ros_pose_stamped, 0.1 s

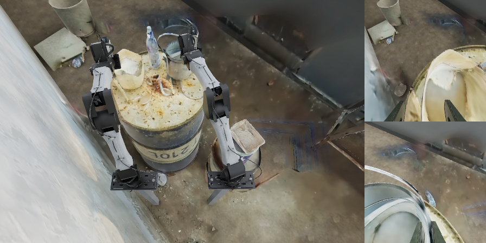R 649 -63 1036, 81 -20 -55, -24 -97 -1, 12. L 570 353 1056, 80 12 -59, 14 -99 -2, 49. Camera -195 -5 1842, 46 0 -89, -1 -100 -1
right_pose: {position: {x: 0.6491, y: -0.0630, z: 1.0364}, orientation: {x: 0.874, y: -0.107, z: 0.471, w: 0.054}}
right_gripper: {position: 0.0124}
left_pose: {position: {x: 0.5702, y: 0.3534, z: 1.0561}, orientation: {x: -0.891, y: -0.055, z: -0.450, w: 0.042}}
left_gripper: {position: 0.0493}

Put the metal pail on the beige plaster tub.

right_pose: {position: {x: 0.6477, y: -0.0630, z: 1.0344}, orientation: {x: 0.876, y: -0.102, z: 0.467, w: 0.053}}
right_gripper: {position: 0.0000}
left_pose: {position: {x: 0.5702, y: 0.3533, z: 1.0560}, orientation: {x: -0.891, y: -0.055, z: -0.449, w: 0.042}}
left_gripper: {position: 0.0498}
